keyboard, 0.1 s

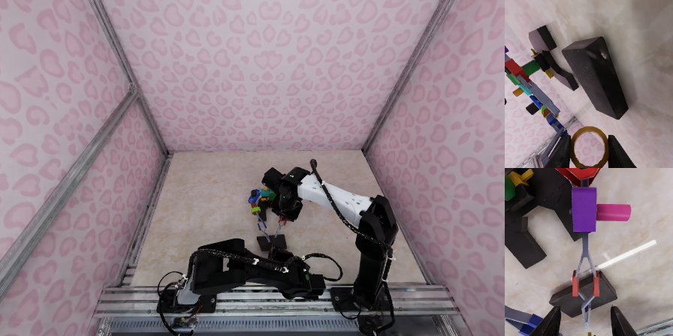R 116 746 399, 1 100 6, 87 2 -49, 43. L 68 799 282, -19 57 80, -33 73 -60, 33. Camera 872, -1 75 66, 100 1 0

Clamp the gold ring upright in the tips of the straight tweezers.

L> d1 x33
